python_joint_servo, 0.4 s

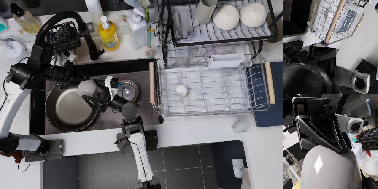R joints 9 24 16 24 -49 43, 185 -71 502, 50 85 19, 79 -35 -50, 93. L joints -32 87 97 -66 50 -65, 220 -61 531, -10 -84 -53, 33 -53 78, 9. Camera -105 -261 1447, 26 -1 -97, -9 -100 -2
right.servo_j([0.163, 0.413, 0.279, 0.422, -0.859, 0.750])
right.gripper.move(0.093)
left.servo_j([-0.554, 1.516, 1.693, -1.149, 0.876, -1.137])
left.gripper.move(0.009)

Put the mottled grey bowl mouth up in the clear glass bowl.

right.servo_j([0.123, 0.386, 0.267, 0.399, -0.906, 0.786])
right.gripper.move(0.094)
left.servo_j([-0.551, 1.505, 1.692, -1.146, 0.885, -1.142])
left.gripper.move(0.000)
